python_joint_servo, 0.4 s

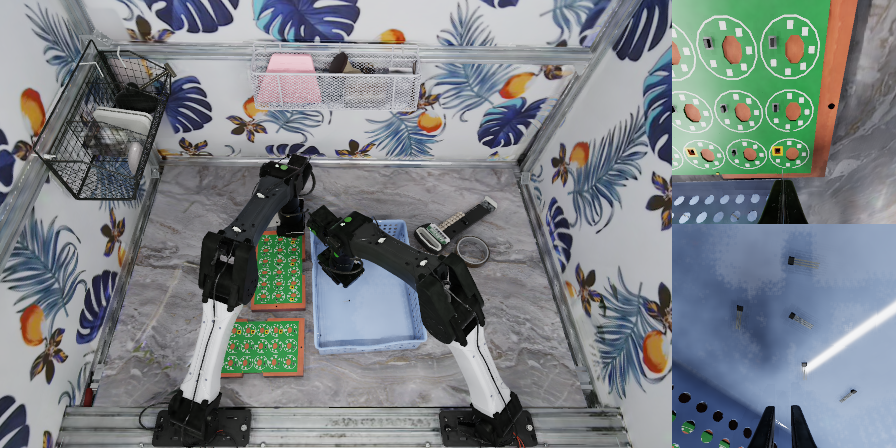R joints 43 131 111 -63 -1 89, 340 20 46, 4 9 -100, -72 -69 -9, 13. L joints -20 143 134 -78 3 -111, 461 132 60, 1 -6 -100, 100 3 1, 2. Camera -110 43 981, 55 -2 -84, 0 -100 2
right.servo_j([0.752, 2.295, 1.930, -1.105, -0.024, 1.556])
right.gripper.move(0.013)
left.servo_j([-0.343, 2.492, 2.336, -1.362, 0.050, -1.938])
left.gripper.move(0.002)

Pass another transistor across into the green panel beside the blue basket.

right.servo_j([0.758, 2.341, 1.933, -1.145, -0.001, 1.562])
left.servo_j([-0.341, 2.498, 2.345, -1.393, 0.014, -1.962])
left.gripper.move(0.000)
